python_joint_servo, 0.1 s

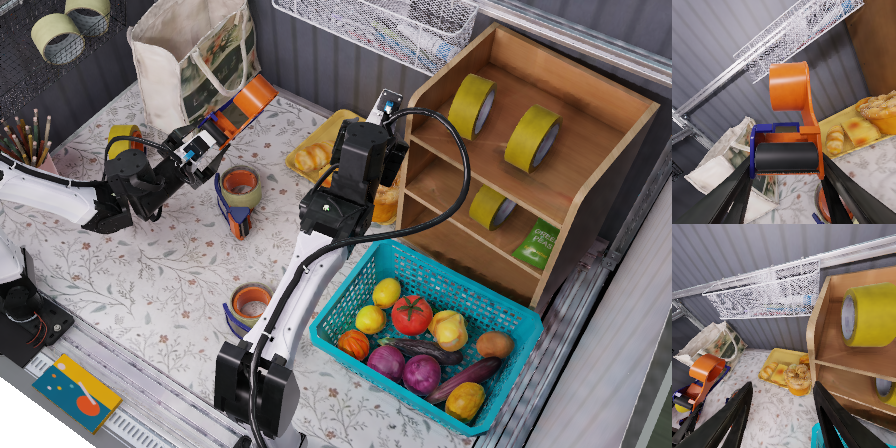R joints 8 84 93 -25 -12 11, 449 -202 397, 89 35 -28, 29 -93 -24, 62. L joints -38 87 38 53 -32 36, 394 113 249, 99 -9 7, -3 -83 -56, 60. Camera -249 -593 1248, 49 33 -81, 55 -83 -1
right.servo_j([0.148, 1.473, 1.615, -0.436, -0.212, 0.187])
right.gripper.move(0.062)
left.servo_j([-0.662, 1.517, 0.672, 0.918, -0.560, 0.623])
left.gripper.move(0.060)

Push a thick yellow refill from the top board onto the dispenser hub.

right.servo_j([0.084, 1.480, 1.633, -0.454, -0.117, 0.100])
right.gripper.move(0.063)
left.servo_j([-0.685, 1.559, 0.644, 0.982, -0.553, 0.790])
left.gripper.move(0.019)
